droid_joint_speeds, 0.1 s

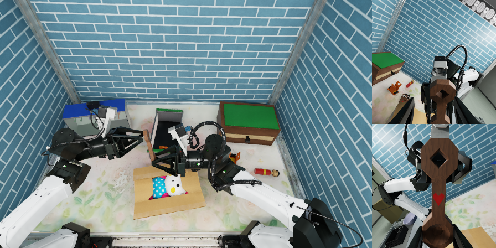R joints 42 69 44 28 -50 34, 183 29 322, -3 100 3, 85 5 -53, 33. L joints -19 58 44 30 59 -48, 229 77 380, 19 -97 14, -83 -8 56, 50. Camera -132 -48 875, 64 -2 -77, -1 -100 2

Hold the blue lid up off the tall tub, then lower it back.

[0.00, 0.01, 0.00, -0.02, 0.06, 0.00, 1.00, 0.27, -0.09, -0.08, 0.07, 0.28, -0.13, 0.48]
